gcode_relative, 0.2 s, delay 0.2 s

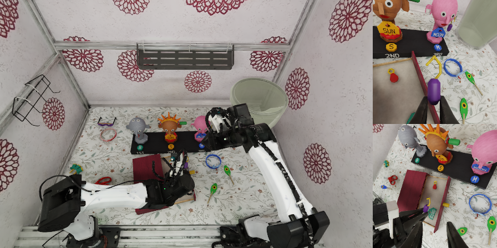R 279 -149 285, 37 56 -74, 45 -80 -38, 31. L 226 -61 145, 80 -33 -51, -21 -94 27, 15. Camera -134 -58 887, 64 -1 -77, -1 -100 1

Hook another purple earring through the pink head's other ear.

T1 G91 G1 X0.1 Y0.5 Z-0.1 A0.0 B0.0 C0.0 S30.0
T2 G91 G1 X10.0 Y-7.7 Z16.3 A-4.3 B-6.0 C-5.4 S0.0
